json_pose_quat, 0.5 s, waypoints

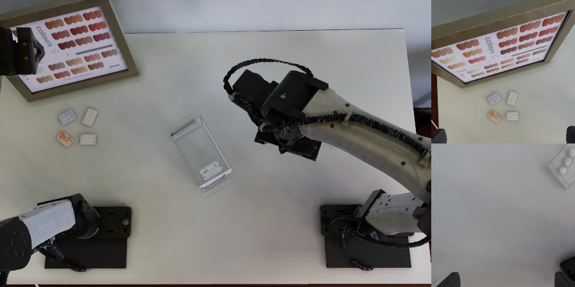R 161 -135 105, -1 -18 -98, -36 -92 17, 74. L 278 350 296, 44 -3 -90, -3 -100 1, 93. Camera 2 0 851, 20 2 -98, -1 -100 -3
{"right": {"position": [0.161, -0.135, 0.105], "rotation": [0.091, 0.979, -0.183, 0.012], "gripper": 0.074}, "left": {"position": [0.278, 0.350, 0.296], "rotation": [0.011, 0.974, -0.015, 0.225], "gripper": 0.093}}

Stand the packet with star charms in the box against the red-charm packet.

{"right": {"position": [0.195, -0.254, 0.065], "rotation": [0.084, 0.840, -0.521, 0.127], "gripper": 0.079}, "left": {"rotation": [0.011, 0.974, -0.014, 0.224], "gripper": 0.094}}
